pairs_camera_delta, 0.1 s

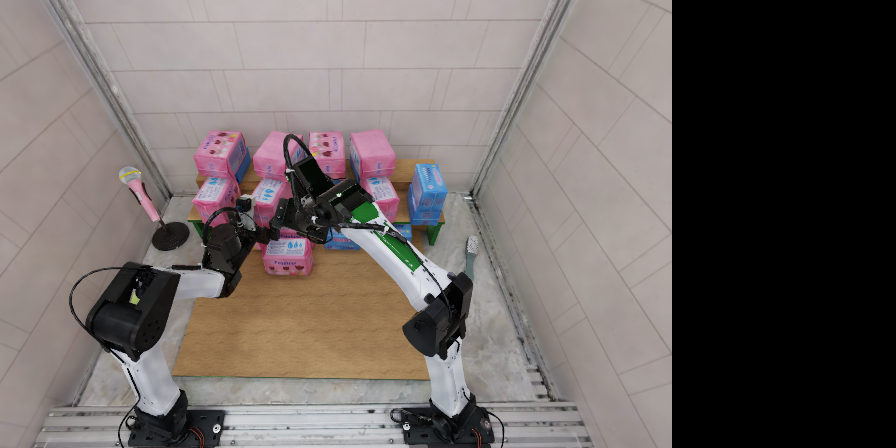R -102 7 753, -47 20 86, -86 -33 -39, 81. L -205 -38 903, 31 -73 61, -95 -24 20, 93. Camera 860, -1 -64 -77

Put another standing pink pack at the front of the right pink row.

R: grip=+1 | L: position x=+1 y=+3 z=+3 rotation rx=-0.5 ry=-0.3 rz=-0.1
